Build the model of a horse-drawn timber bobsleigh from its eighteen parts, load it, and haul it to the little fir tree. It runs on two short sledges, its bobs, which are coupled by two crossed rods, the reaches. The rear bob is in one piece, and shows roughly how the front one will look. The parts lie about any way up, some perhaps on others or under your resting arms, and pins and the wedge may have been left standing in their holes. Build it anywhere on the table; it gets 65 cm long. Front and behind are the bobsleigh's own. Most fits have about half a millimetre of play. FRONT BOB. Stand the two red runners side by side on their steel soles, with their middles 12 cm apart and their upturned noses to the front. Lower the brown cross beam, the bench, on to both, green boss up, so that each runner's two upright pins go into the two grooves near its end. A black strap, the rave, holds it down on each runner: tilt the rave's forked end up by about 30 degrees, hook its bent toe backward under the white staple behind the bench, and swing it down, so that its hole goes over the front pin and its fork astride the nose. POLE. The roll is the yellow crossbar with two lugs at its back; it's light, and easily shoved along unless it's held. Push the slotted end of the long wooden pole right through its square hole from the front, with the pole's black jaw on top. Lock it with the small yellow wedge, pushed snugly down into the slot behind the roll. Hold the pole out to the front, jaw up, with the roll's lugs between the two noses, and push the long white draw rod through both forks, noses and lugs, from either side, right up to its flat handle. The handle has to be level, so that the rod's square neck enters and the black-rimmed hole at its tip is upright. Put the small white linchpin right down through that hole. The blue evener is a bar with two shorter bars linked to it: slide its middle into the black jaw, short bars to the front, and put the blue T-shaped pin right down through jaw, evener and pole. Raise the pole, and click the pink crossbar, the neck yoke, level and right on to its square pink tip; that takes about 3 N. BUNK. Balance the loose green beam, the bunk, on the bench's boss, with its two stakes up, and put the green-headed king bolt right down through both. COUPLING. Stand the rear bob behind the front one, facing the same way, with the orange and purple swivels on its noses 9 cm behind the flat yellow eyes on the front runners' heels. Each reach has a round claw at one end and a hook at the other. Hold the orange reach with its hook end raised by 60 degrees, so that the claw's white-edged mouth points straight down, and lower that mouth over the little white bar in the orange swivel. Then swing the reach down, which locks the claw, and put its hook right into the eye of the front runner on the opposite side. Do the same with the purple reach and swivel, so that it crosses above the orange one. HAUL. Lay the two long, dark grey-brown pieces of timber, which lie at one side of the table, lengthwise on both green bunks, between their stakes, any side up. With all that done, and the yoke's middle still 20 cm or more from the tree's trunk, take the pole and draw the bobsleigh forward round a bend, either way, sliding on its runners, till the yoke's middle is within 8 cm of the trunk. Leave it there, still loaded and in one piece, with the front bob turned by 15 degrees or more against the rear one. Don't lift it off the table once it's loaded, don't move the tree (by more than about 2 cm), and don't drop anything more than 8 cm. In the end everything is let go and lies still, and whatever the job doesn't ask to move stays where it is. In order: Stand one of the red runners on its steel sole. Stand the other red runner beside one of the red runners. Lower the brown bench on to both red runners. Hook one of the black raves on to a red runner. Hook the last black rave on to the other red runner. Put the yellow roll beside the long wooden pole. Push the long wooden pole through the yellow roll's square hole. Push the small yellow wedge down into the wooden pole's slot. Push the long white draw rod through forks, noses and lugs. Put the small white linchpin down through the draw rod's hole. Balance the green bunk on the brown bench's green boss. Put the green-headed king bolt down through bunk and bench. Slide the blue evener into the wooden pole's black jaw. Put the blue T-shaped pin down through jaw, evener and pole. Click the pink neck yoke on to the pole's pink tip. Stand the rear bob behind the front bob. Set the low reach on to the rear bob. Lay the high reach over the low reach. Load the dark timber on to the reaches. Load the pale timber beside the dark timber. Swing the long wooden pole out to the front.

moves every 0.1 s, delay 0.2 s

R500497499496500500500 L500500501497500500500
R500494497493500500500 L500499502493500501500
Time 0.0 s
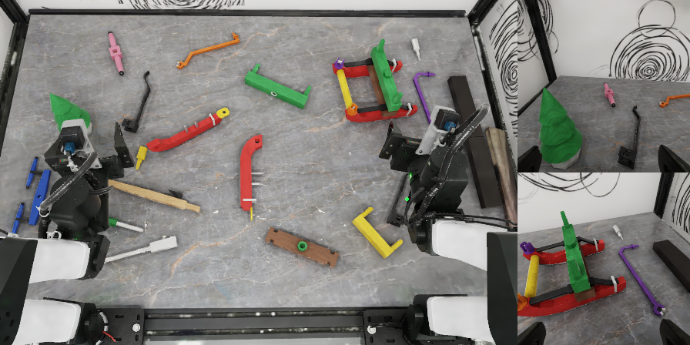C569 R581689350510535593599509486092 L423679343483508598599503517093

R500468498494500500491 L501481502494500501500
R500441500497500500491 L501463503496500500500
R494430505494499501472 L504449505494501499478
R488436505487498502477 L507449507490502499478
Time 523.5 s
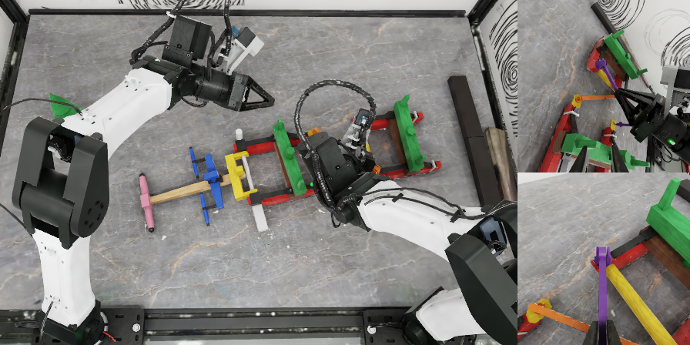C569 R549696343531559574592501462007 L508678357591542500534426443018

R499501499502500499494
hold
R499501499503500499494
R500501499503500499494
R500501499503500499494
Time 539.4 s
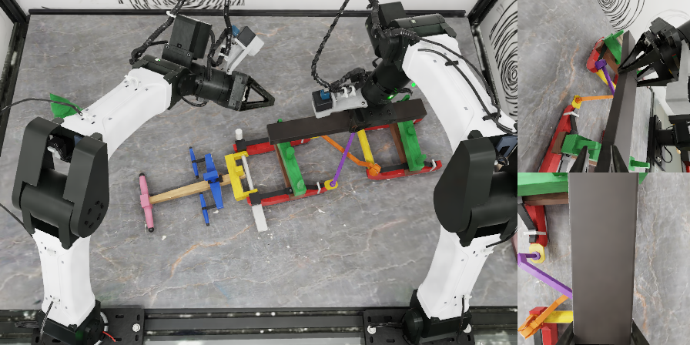C569 R548686351475597495479500598037 L508677358591542500534426442018

R501516501
R501513499
R501511499
R501508500
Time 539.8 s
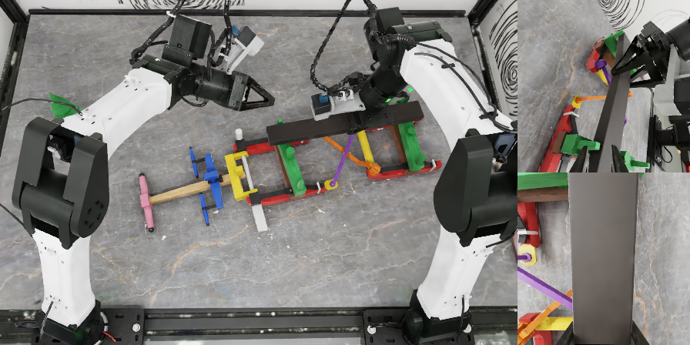C569 R548689351475597496479498598037 L508677358591542500534426442018

R501508499
R501508498
R501508498
R501507498
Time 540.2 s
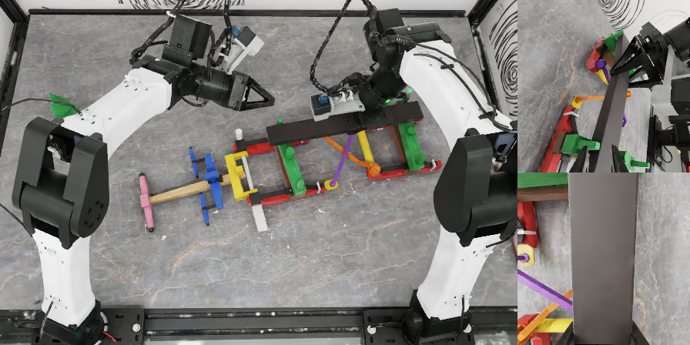C569 R548690351475597497479498598037 L508677358591542500534426442018

R501504500
R501503500
R501503500
R501503500
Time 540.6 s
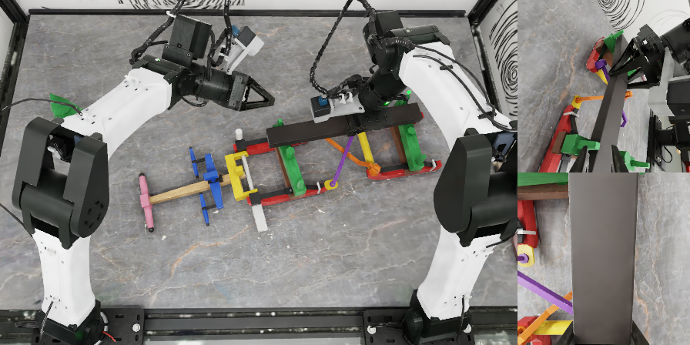C569 R548691351475597496479498598037 L508677358591542500534426442018

R501503500
R500502500
hold
hold
hold
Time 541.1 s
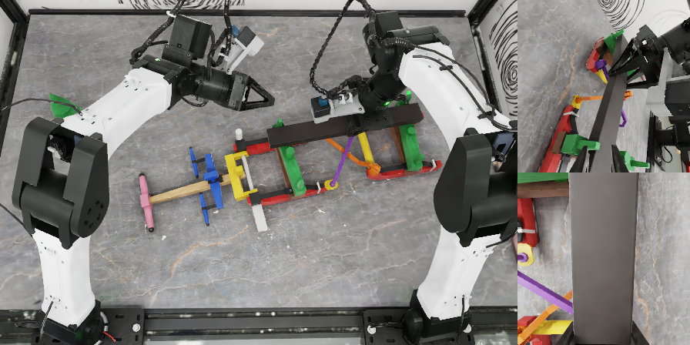C569 R548691351476597497479498598037 L508677358591542500534426442018

R500502499
R500503499
R500503499
R499502499
R500502498
R500502499
R500502499
R499502499
R500502499
R500502499
R500502499
R500502499
R500502499498500500524
R500502499498500500524
